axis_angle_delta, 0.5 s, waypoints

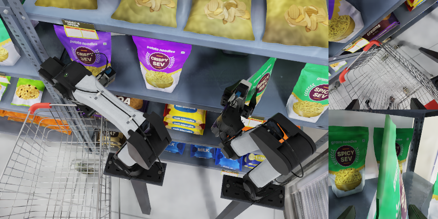R 293 -122 192, 92 -39 5, -39 -92 5, 62. L 133 364 216, 35 4 -94, -53 -82 -23, 60. Camera -294 43 1095, 45 9 -89, 20 -98 0

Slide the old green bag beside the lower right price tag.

right position: -0.7 0.5 0.4; rotation: 0.96 -0.07 0.26 1.6; gripper: 6.6
left position: 0.0 0.0 0.0; rotation: -0.83 0.16 0.53 0.1; gripper: 6.0
